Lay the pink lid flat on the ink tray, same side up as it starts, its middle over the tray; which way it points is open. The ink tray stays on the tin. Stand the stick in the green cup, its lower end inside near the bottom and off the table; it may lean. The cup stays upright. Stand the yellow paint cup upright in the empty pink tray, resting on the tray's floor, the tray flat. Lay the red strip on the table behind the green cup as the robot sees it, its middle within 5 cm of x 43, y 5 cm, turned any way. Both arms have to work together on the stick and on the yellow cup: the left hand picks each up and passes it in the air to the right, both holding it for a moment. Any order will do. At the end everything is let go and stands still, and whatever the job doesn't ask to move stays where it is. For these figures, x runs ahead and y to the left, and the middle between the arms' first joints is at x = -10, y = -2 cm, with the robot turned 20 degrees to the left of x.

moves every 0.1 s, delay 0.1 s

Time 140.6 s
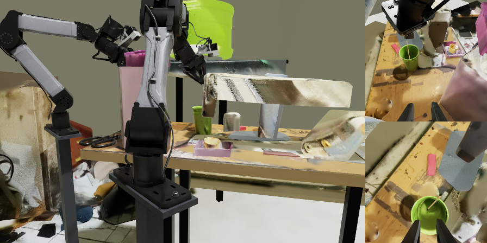C512 R517515488555581521537499407020 L459501494583545467463500407021

hold
hold
hold
hold
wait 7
done
